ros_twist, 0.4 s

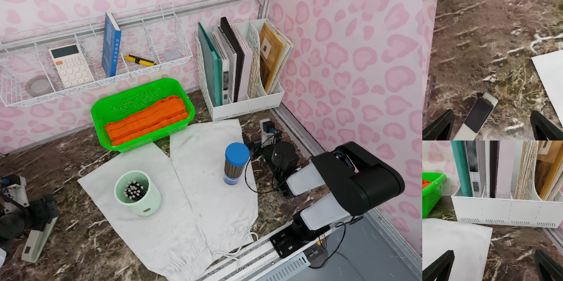R 358 -341 105, 98 -14 -16, -14 -99 3, 93. L 409 395 113, 60 9 -80, -1 -99 -12, 88. Camera 39 0 744, 47 -23 -85, -44 -90 0

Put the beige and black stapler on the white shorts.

right_twist: {linear: {x: 0.000, y: 0.000, z: 0.000}, angular: {x: 0.00, y: 0.00, z: 0.00}}
right_gripper: {position: 0.093}
left_twist: {linear: {x: 0.007, y: 0.057, z: -0.004}, angular: {x: 0.12, y: 0.84, z: -0.55}}
left_gripper: {position: 0.081}
